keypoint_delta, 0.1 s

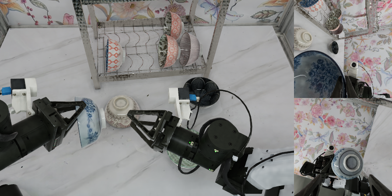R -27 483 286, -90 -11 42, 1 96 27, 78. L -139 443 293, 63 29 72, 38 -93 5, 7. Camera 708, 0 81 58, 100 0 0

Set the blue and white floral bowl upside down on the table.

R495491501503490492494488496 L499483499507475497517463501
